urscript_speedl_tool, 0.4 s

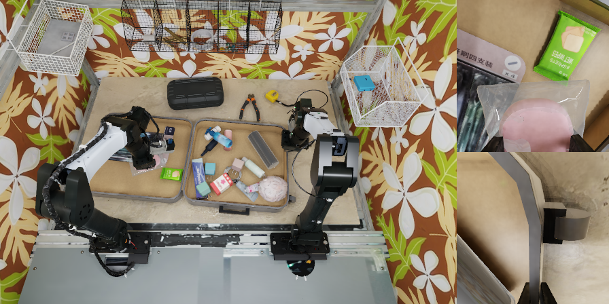R 252 906 504, -15 99 7, 98 15 -8, 9. L -271 857 420, 8 99 6, 31 3 -95, 50. Camera 958, 2 88 47, 100 -2 0

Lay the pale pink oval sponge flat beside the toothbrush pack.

speedl(in_tool([0.000, 0.000, 0.000, 0.00, 0.00, 0.00]), a=5) # right
rq_move(242) # right
speedl(in_tool([-0.134, -0.024, -0.008, -0.04, 0.02, 0.07]), a=5) # left
rq_move(129) # left
